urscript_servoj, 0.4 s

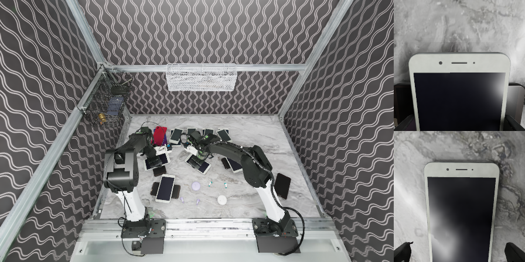R joints 47 130 106 -53 -2 -8, 338 48 45, 12 18 -98, 81 -59 -1, 89. L joints 2 107 70 -49 14 72, 346 283 45, 7 -22 -97, -93 -35 1, 78. Camera -116 61 900, 62 -1 -78, -1 -100 0
servoj([0.8159, 2.2683, 1.8424, -0.9262, -0.0305, -0.1400]) # right
rq_move(3) # right
servoj([0.0293, 1.8601, 1.2146, -0.8557, 0.2503, 1.2636]) # left
rq_move(34) # left

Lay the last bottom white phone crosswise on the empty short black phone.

servoj([0.8114, 2.3021, 1.7885, -0.8246, -0.0323, -0.1382]) # right
rq_move(0) # right
rq_move(148) # left
